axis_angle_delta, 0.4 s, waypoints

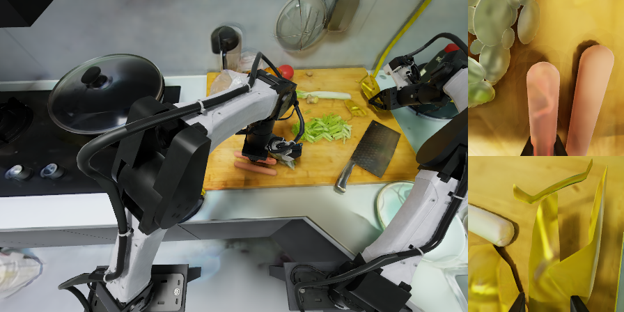R 539 -487 64, 62 21 -76, 31 -95 -1, 33. L 331 -52 50, -2 2 -100, -97 25 2, 13. Camera 58 10 546, 48 -1 -87, -2 -100 0

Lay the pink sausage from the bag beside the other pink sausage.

right position: -0.5 -0.4 -2.0; rotation: 0.06 0.88 -0.47 2.1; gripper: 2.7
left position: -0.2 -0.8 -0.4; rotation: -0.76 -0.03 -0.65 1.5; gripper: 0.8
